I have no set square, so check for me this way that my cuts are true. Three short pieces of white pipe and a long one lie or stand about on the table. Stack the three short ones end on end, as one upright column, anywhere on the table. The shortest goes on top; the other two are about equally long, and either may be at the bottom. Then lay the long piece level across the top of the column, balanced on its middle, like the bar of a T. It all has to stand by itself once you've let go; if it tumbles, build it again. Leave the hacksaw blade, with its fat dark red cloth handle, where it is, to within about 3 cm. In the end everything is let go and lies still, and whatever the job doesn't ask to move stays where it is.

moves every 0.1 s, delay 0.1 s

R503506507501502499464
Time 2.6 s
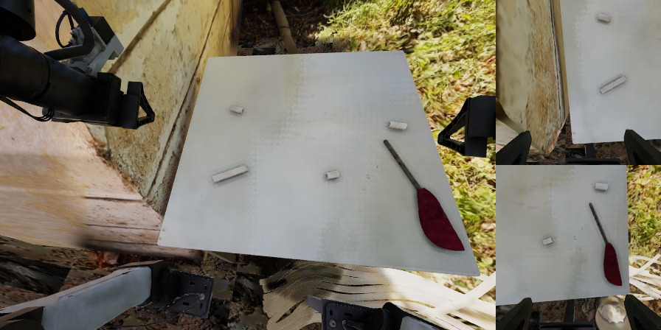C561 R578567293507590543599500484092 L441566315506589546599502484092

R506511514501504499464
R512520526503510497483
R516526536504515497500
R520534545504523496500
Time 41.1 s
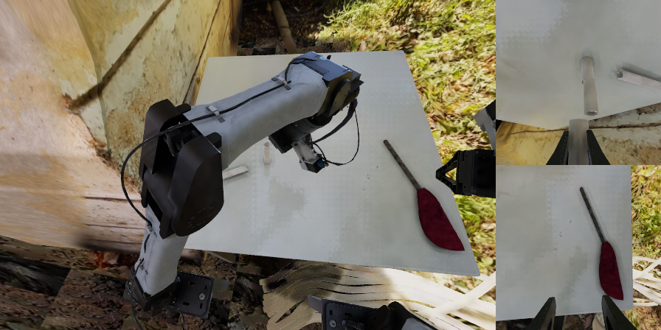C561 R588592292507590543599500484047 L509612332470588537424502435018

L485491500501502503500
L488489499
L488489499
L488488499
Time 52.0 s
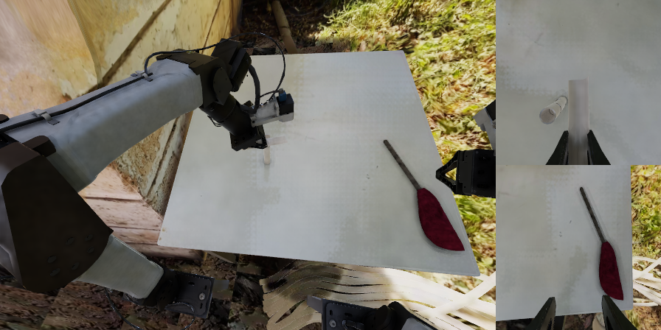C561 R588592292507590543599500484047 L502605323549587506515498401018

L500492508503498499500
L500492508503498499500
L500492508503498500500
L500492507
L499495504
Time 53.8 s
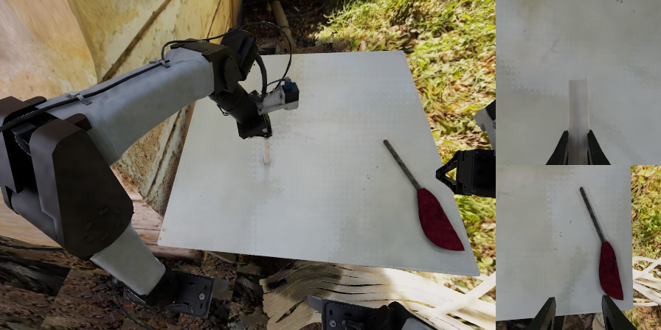C561 R588592292507590543599500484047 L505605332549587509516501401018

L498508500
L498509499
L497510498
L497511497497501502500
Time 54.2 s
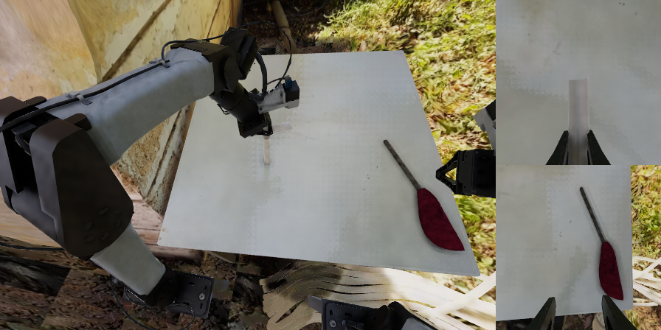C561 R588592292507590543599500484047 L506605333550586511516503401018

L497512497497501502500
L497512497498501502500
L497509497
L497508497
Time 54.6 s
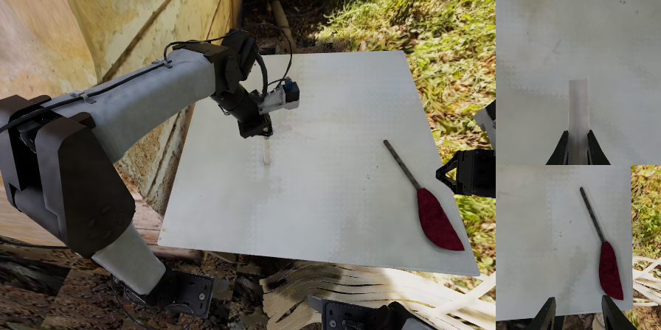C561 R588592292507590543599500484047 L506606333549587510517502401018

L497508497
L497508497
L497508496
L497508496
L497506497
L498503499
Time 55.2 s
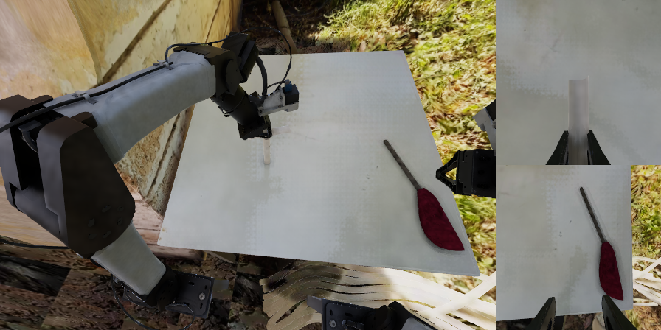C561 R588592292507590543599500484047 L505607332548587509516501401018

L499502500
hold
hold
hold
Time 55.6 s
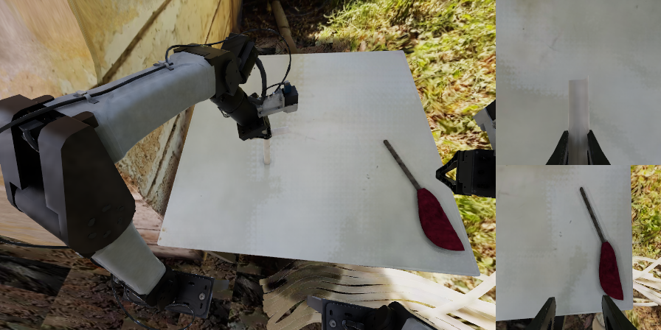C561 R588592292507590543599500484047 L505607332548587509516501401018

hold
hold
L500500500499500500531
L500500500500500500531
L500499500500500500517
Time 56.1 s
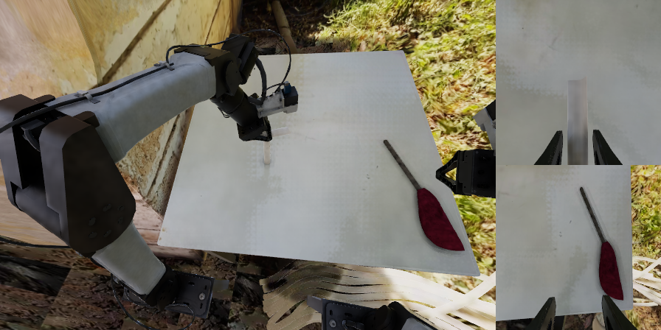C561 R588592292507590543599500484047 L505608332548587508516501401039

hold
hold
hold
L499491500
L497484499
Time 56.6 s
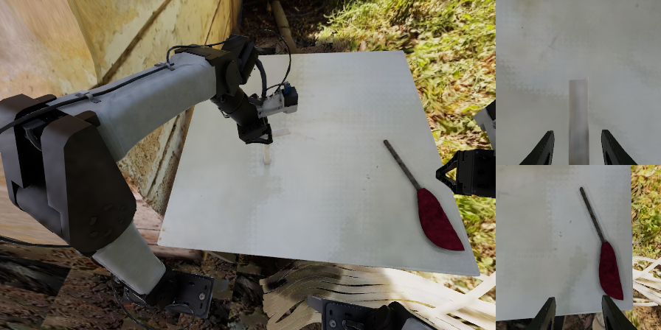C561 R588592292507590543599500484047 L505608332548588508516500401048

L495468500
L495452504503500498500
L495446497506500497500
L494449487506500496500
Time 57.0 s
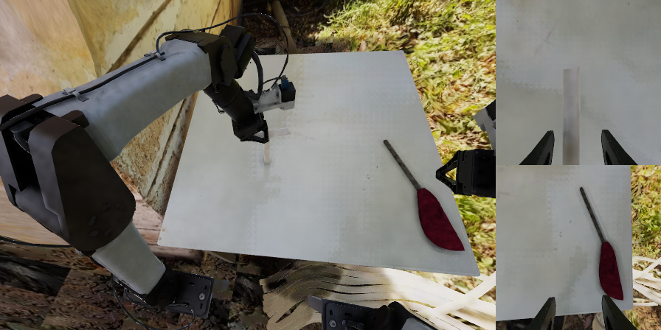C561 R588592292507590543599500484047 L502602330545589504516497401048

L493454481506501496500
L493454483506501496500
L495462488506500496500
L497469493506500496500
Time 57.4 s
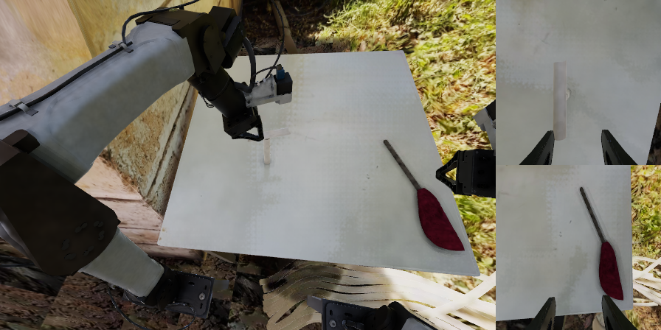C561 R588592292507590543599500484047 L499593324545589504516497401048

L499474496505500496500
L500478497504500497500
L501479499504500497500
L502479500505500497500
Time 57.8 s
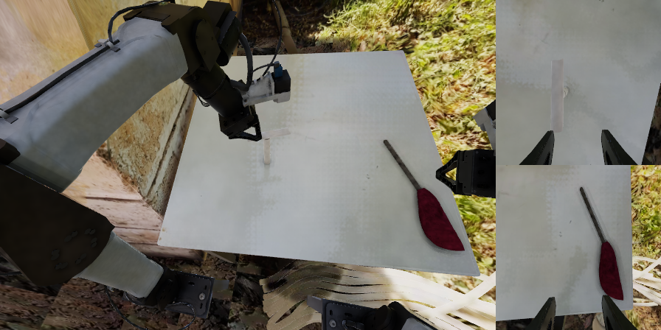C561 R588592292507590543599500484047 L498591323545589505516497401048

L502480500505500496500
L502480500505500497500
L502482500504500497500
L501487499503500498500
